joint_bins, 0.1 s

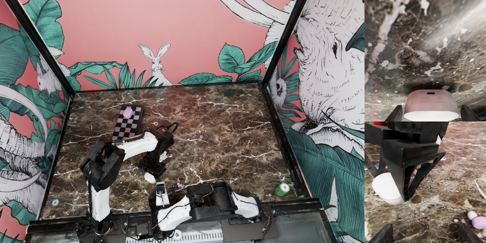R joints 95 127 72 -43 65 97, 119 59 29, 91 3 -42, 4 -100 1, 73. L joints -42 112 72 -68 2 -9, 192 112 31, -26 18 -95, -57 -82 0, 66. Camera -166 -9 986, 56 -4 -83, -7 -100 -1

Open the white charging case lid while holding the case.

128 128 128 128 128 128 201 128 129 128 128 128 128 142
